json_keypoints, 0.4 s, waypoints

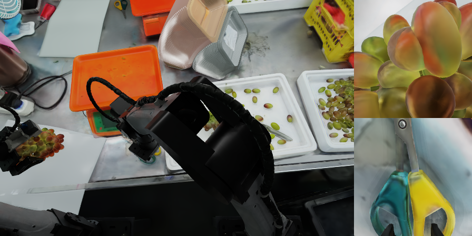R 235 83 20, -6 7 -100, 82 -56 -9, 36. L 239 459 55, 32 -21 -92, -76 -64 -12, 93. Camera 50 -29 654, 43 3 -90, -1 -100 -4
{"right": {"points": [242.1, 74.7, 139.7, 211.8, 99.1, 22.8, 257.8, 67.8, 17.6]}, "left": {"points": [200.9, 483.9, 165.9, 196.6, 423.1, 48.2, 281.9, 495.3, 61.7]}}

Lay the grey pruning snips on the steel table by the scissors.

{"right": {"points": [243.1, 70.3, 199.0, 214.8, 96.0, 82.0, 259.6, 65.0, 77.1]}, "left": {"points": [195.8, 486.5, 181.3, 191.0, 425.2, 63.7, 276.9, 497.7, 76.9]}}
